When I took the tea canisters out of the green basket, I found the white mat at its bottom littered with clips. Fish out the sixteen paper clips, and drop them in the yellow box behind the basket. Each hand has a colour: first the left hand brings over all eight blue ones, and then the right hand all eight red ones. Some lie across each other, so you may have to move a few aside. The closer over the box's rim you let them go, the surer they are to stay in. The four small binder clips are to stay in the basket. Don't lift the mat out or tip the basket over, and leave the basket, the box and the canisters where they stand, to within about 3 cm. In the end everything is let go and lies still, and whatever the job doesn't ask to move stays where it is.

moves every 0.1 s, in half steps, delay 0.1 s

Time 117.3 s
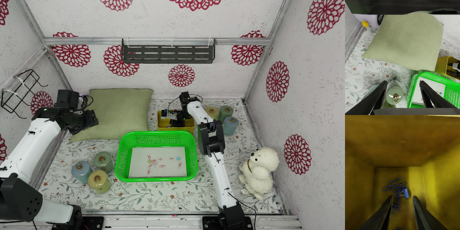C549 R495711411444583504499495600040 L406660375502584555591476533069

R501508497
R499500503
R498500507
R498502507
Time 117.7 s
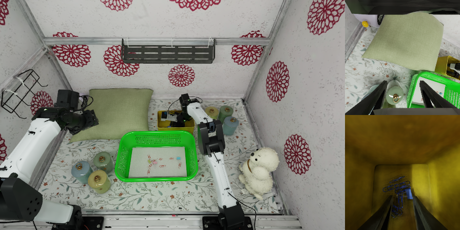C549 R496714410445583503500497600040 L406660375502584555591476533069

R500500500500500500500
R500500500
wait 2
R500498504
R498498505
R496498508
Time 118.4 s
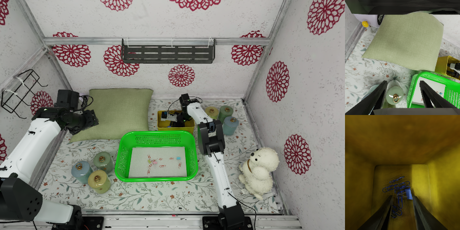C549 R495714411445583503500496600040 L406660375502584555591476533069

R496500506
R499502503
R500504500
hold
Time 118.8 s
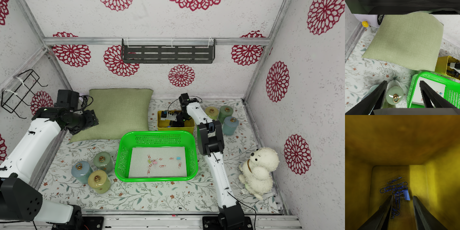C549 R495714411445583503500496600040 L406660375502584555591476533069

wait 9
R500502500500500500495
R500502500500500500495
R500502500500500500491
R501502502502500499491
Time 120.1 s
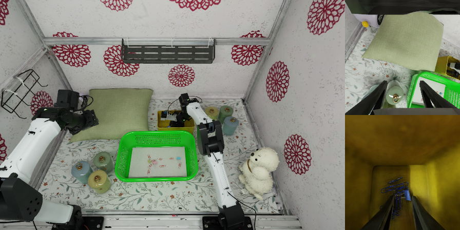C549 R495714411445583502500497600033 L406660375502584555591476533069

R501502502502500499491
R501502502502500499491
R501502502502500499495
R501502502502500499495
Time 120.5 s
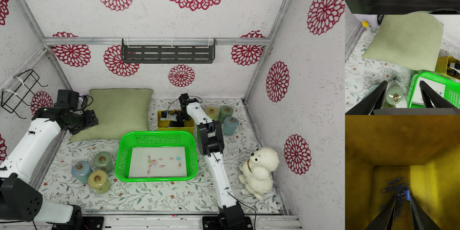C549 R495714411444583502500497600030 L406660375502584555591476533069

R501502502500500500495
R500502500500500500506
R501502502
hold
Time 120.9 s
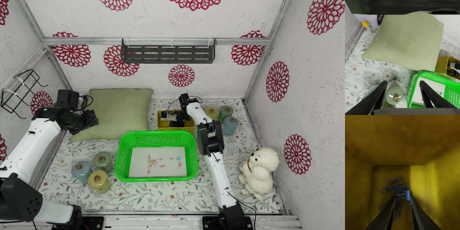C549 R495714411444583502500497600030 L406660375502584555591476533069

hold
R501494502502500499500
R501486502504498500500
R498476501
R498466501
R496456501
R494444502
R494432502
R495432498
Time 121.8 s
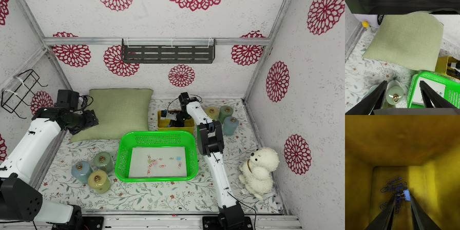C549 R495711412445584505500494600030 L406660375502584555591476533069

R497438493
R500446487
R499458485
R499468485
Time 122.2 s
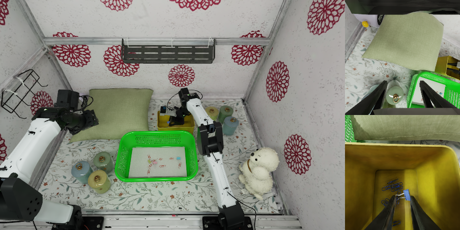C549 R494705413445583506500493600030 L406660375502584555591476533069

R499476485
R498476490
R497474493
R497474493
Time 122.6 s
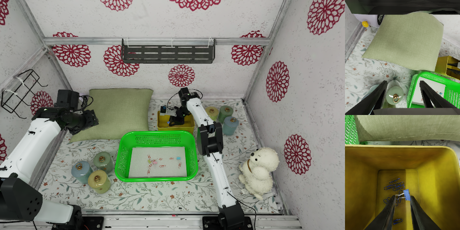C549 R495705412446584504500495600030 L406660375502584555591476533069

R498476494
R496480495
R497480497
R496480500
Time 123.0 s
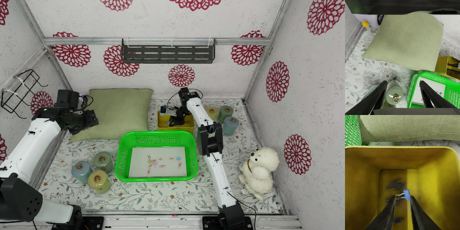C549 R495704411446584503499496600030 L406660375502584555591476533069

R496480501
R496482501
R497482503
R497484503
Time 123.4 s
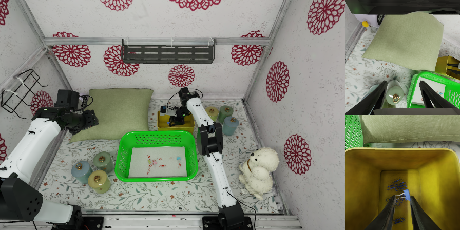C549 R494704411445583502499496600030 L406660375502584555591476533069

R499486503
R501488502
R501490502
R501494502
